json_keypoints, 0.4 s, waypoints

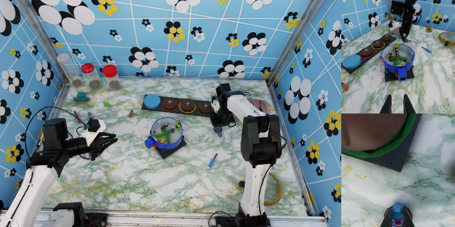R 433 -253 20, 11 2 -99, 20 -98 0, 13. L 250 177 215, 44 -83 -34, -88 -47 1, 15. Camera -93 -31 884, 56 1 -83, 2 -100 1
{"right": {"points": [419.7, -255.5, 139.7, 429.7, -236.5, 20.5, 436.4, -268.6, 20.5]}, "left": {"points": [196.9, 276.9, 255.3, 234.7, 168.8, 215.3, 265.4, 185.3, 214.9]}}

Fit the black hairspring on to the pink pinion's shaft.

{"right": {"points": [419.5, -246.9, 185.8, 433.9, -234.0, 66.9, 438.2, -253.5, 67.0]}, "left": {"points": [197.0, 277.0, 255.2, 235.0, 169.0, 215.3, 265.1, 185.2, 214.9]}}
